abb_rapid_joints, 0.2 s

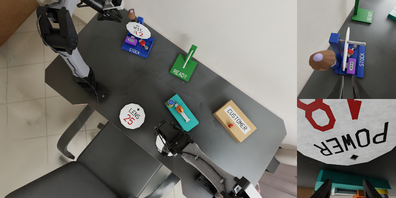R joints 82 101 61 -42 20 -109, 99 -82 38, 34 8 -94, -16 99 2, 50. L joints 30 100 82 -76 48 96, 324 449 177, 33 -66 -67, -90 -44 -1, 15. Camera -6 7 952, 15 12 -98, 63 -78 0
T_ROB_R: MoveAbsJ [81.8,101.2,61.2,-41.7,19.8,-108.8], vmax, fine, tool0;
T_ROB_R: g_MoveTo 50.3;
T_ROB_L: MoveAbsJ [30.4,99.5,82.2,-75.8,48.2,96.2], vmax, fine, tool0;
T_ROB_L: g_MoveTo 15.5;

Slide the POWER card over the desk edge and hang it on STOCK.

T_ROB_R: MoveAbsJ [81.5,103.5,59.6,-38.4,19.7,-108.5], vmax, fine, tool0;
T_ROB_R: g_MoveTo 50.1;
T_ROB_L: g_MoveTo 15.8;
